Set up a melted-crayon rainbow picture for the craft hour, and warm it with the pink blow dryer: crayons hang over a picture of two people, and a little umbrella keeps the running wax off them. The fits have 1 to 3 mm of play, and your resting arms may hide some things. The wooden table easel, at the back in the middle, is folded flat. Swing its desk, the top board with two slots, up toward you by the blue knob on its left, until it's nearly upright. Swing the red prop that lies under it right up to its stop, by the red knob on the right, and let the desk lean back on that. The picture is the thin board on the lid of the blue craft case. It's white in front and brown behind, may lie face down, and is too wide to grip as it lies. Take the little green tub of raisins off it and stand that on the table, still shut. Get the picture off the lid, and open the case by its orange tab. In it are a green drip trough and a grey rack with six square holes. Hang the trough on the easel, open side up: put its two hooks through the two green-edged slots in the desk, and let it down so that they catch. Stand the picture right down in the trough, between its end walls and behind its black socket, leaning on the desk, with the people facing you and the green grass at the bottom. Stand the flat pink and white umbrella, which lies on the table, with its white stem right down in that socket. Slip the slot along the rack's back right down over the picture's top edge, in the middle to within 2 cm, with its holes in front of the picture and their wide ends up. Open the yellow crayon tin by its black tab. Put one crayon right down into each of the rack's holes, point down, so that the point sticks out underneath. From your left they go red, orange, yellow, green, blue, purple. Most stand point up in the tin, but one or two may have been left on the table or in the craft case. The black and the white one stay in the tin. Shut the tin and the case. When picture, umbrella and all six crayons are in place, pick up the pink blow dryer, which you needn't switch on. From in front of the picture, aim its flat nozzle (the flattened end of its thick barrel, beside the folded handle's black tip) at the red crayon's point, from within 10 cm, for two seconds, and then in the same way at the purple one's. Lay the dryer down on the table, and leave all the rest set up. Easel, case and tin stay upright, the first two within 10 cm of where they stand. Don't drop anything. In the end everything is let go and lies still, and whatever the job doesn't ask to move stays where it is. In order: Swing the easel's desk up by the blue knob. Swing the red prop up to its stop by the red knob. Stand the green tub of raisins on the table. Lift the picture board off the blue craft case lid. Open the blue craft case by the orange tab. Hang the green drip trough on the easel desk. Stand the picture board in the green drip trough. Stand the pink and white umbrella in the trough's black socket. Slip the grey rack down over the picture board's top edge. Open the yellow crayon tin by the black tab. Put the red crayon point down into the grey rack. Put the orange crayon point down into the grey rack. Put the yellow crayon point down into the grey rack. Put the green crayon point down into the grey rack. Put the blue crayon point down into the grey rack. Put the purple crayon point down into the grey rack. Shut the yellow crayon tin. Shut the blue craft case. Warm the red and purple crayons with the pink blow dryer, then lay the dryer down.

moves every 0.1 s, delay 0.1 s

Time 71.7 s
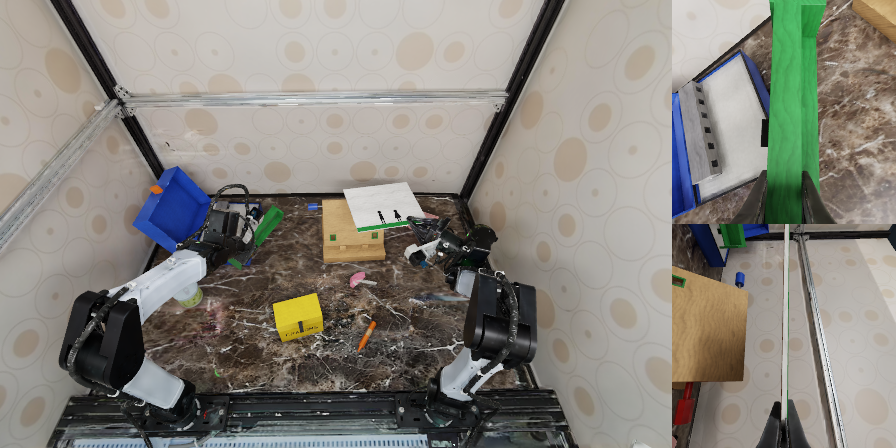C550 R544659390423495564507400500004 L431686390509570570581536454022

L533481486519519515490
L534482488519518514490
L536480491519518514490
L538480493520517513490
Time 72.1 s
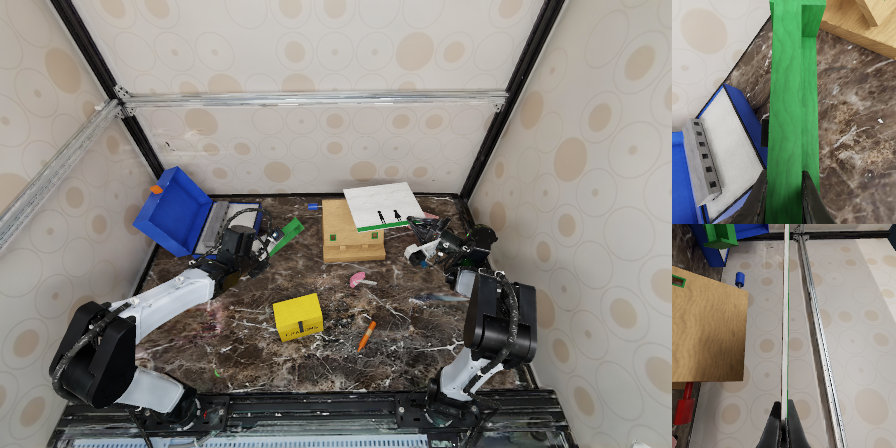C550 R544659390423495564507400500004 L443687384516564575562553442022

L539479497520517513490
L541480499520517512490
L528482503516511509490
L529489505515510509490
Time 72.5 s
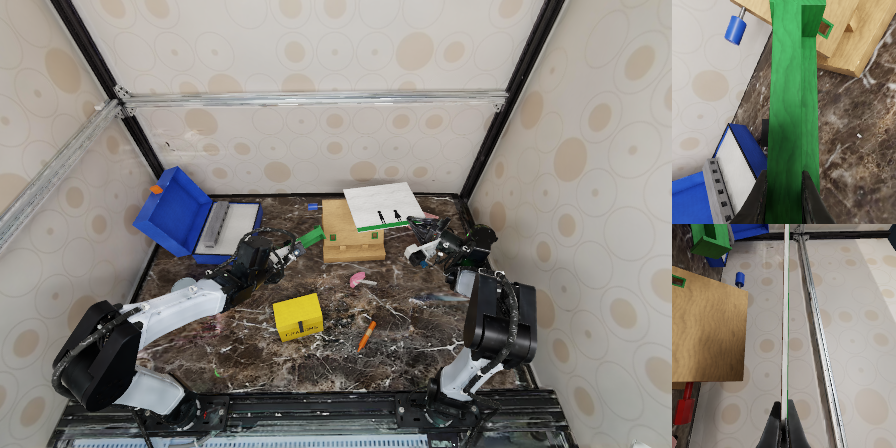C550 R544659390423495564507400500004 L457684381524555580542568441022

L532493505515510510490
L529493504513509508490
L534491506514509508490
L536486510515508508490
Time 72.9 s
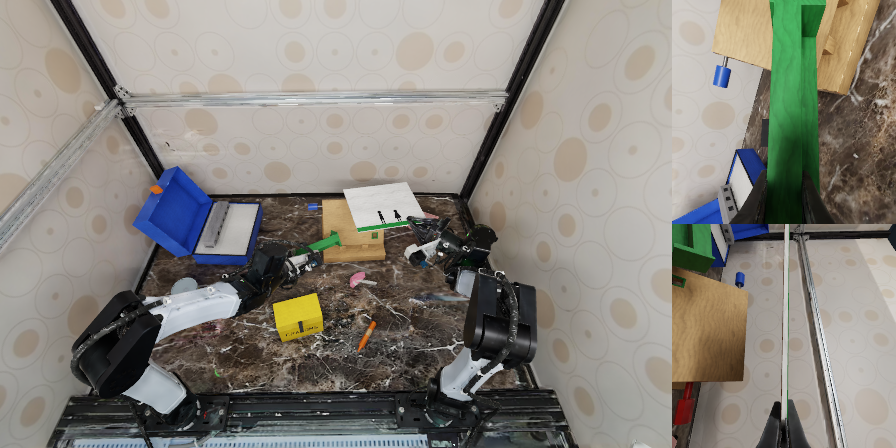C550 R544659390423495564507400500004 L467686380529550582528577443022

L538484513516507507490
L544481514517508507490
L544478515518507506490
L546478516518507506490
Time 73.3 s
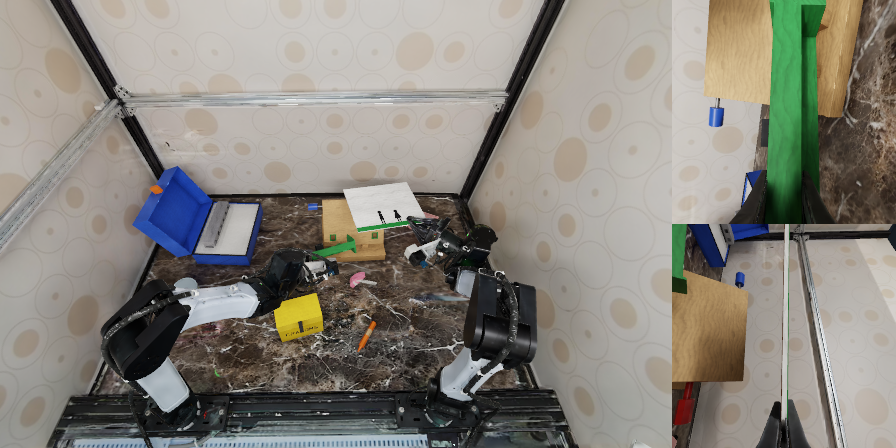C550 R544659390423495564507400500004 L479689382532545583513585449022

L547479516518506506490
L544480515517505506490
L539480513516504505490
L533480512514503504490
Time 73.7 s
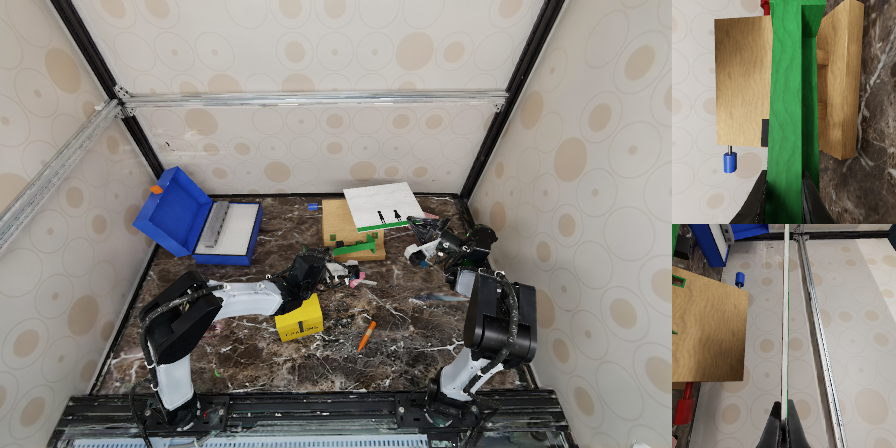C550 R544659390423495564507400500004 L493689385536538585501591459022

L520480509511501502490
L517481508510501501490
L515483507509500500490
L518484508508500500490
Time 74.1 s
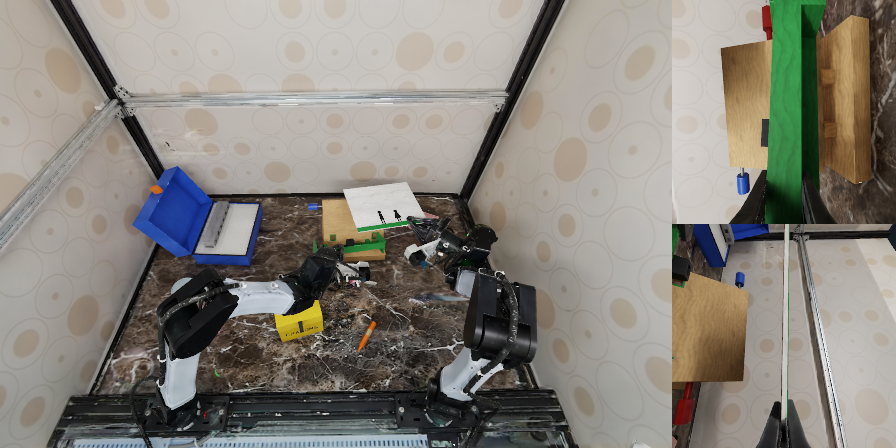C550 R544659390423495564507400500004 L500688387537533587494594466022

L517485506507500500490
L515485505507500500490
L512485505506500499490
L512486506506500499490
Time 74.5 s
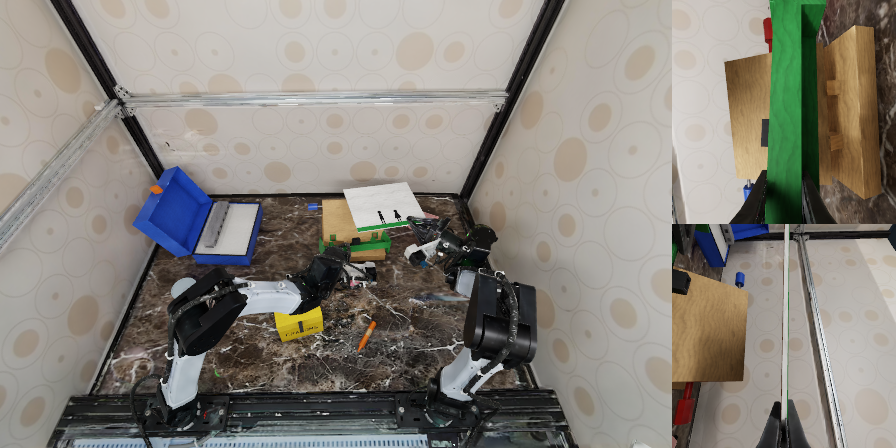C550 R544659390423495564507400500004 L504688388537531587491595470022

L512486506506500499490
L511486505506500498490
L509485503505500498490
L506485503504500497490
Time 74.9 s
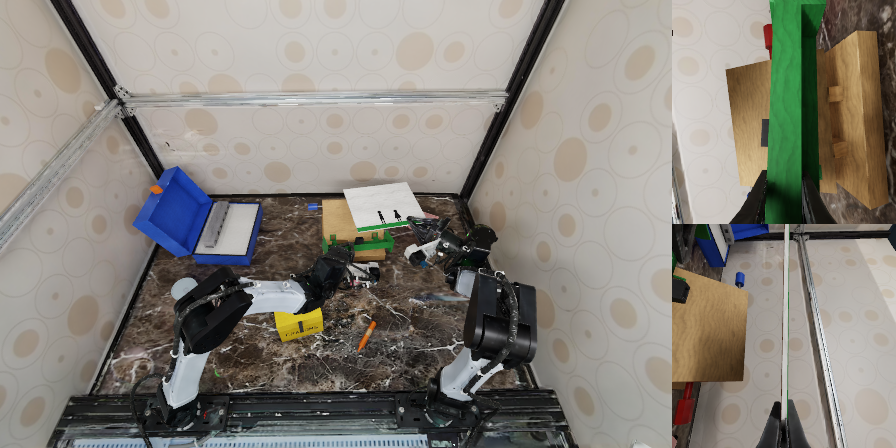C550 R544659390423495564507400500004 L507688389538530588489595472022

L505484503504499497490
L504485503504499496490
L504485503503499496490
L504487503503500497490
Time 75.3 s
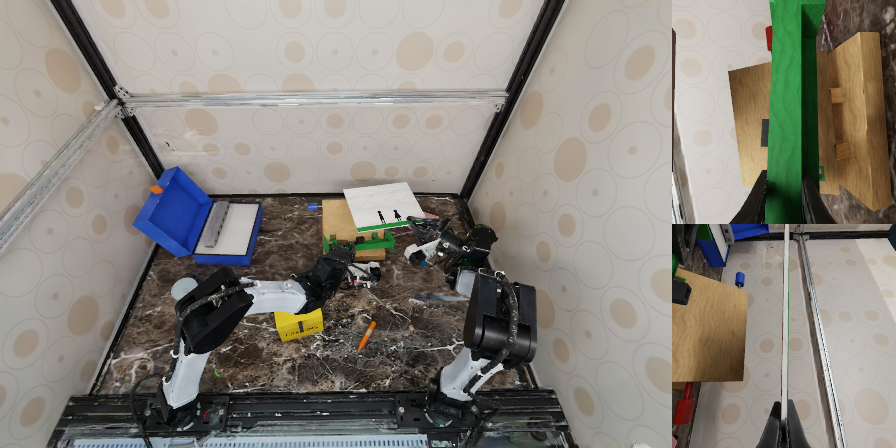C550 R544659390423495564507400500004 L507687389538528588489596474022

L503491502
L501496501
hold
hold
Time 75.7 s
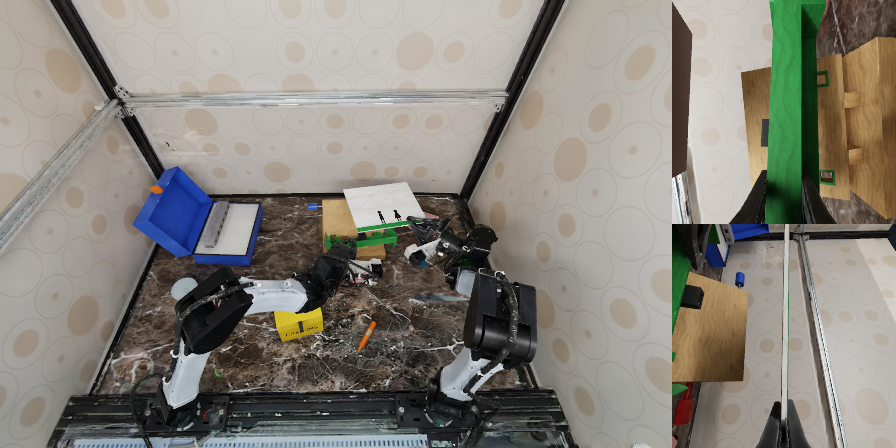C550 R544659390423495564507400500004 L508684390538525589491597476022

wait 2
L499503503
L498506507
L499508509
L500510510
L500508510
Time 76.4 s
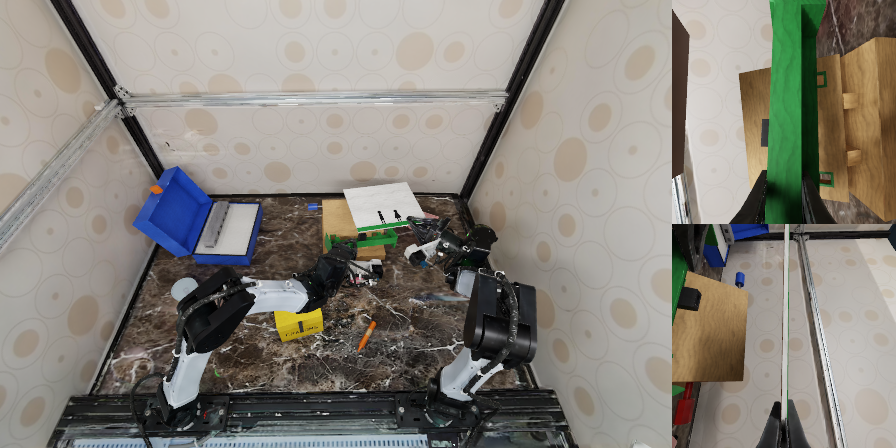C550 R544659390423495564507400500004 L509686391538526589490597476022

L499507510
L500506508
L501507505
L499507505
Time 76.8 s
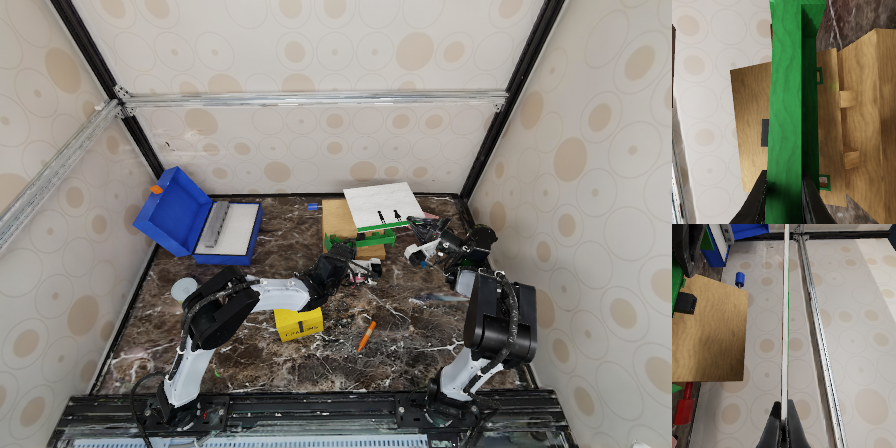C550 R544659390423495564507400500004 L508688393537526589490597476022

L497506506
L495504508
L494504508
L493505508
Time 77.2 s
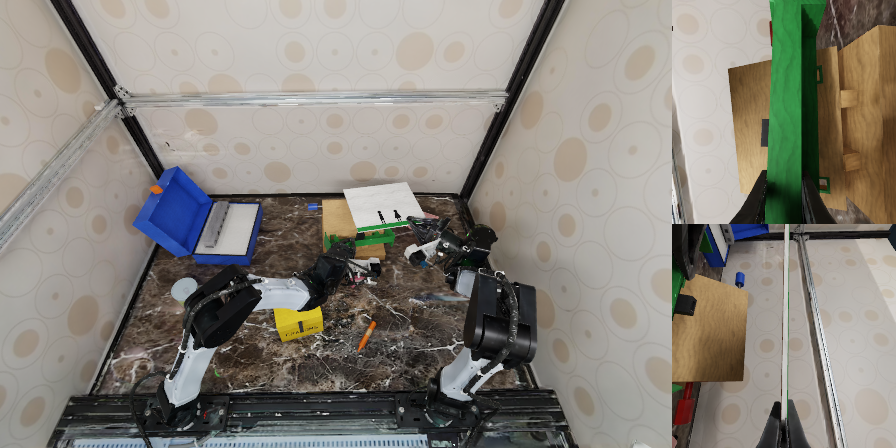C550 R544659390423495564507400500004 L507689394538525589491597477022

L493506507
L494507506
L495507504
L495509503
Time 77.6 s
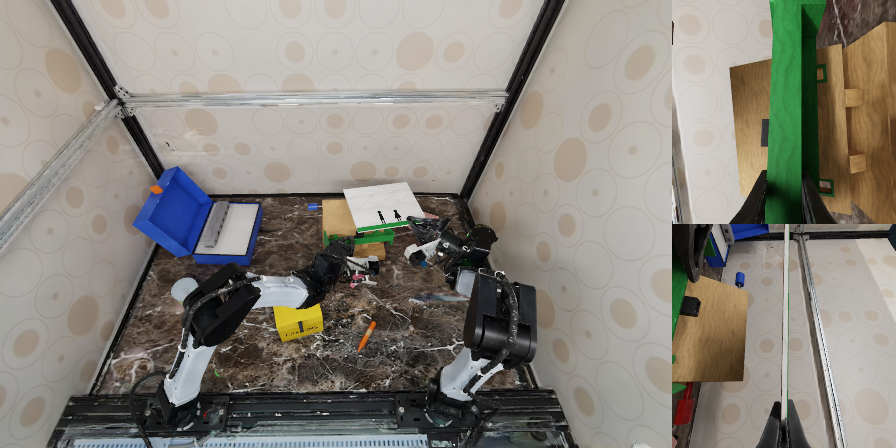C550 R544659390423495564507400500004 L507688395539524589492597477022

L496510502
L496512502
L496513501
L496514501
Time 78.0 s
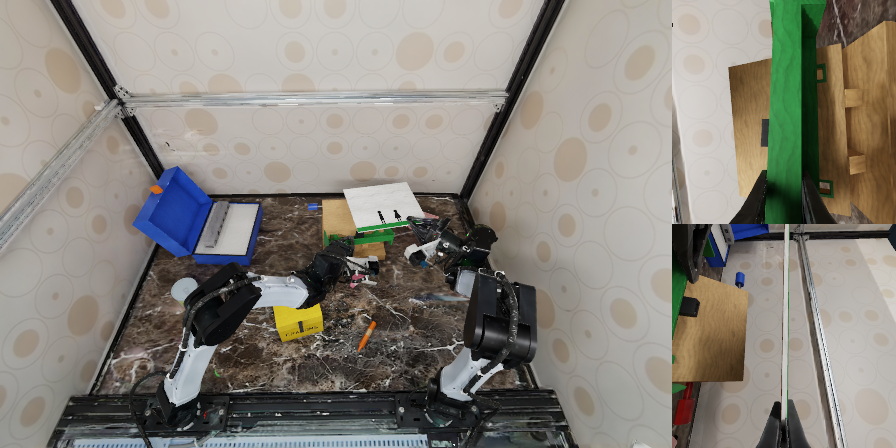C550 R544659390423495564507400500004 L507689396539524589492597477022

L497514500
L497514500
L497514499
L497514498
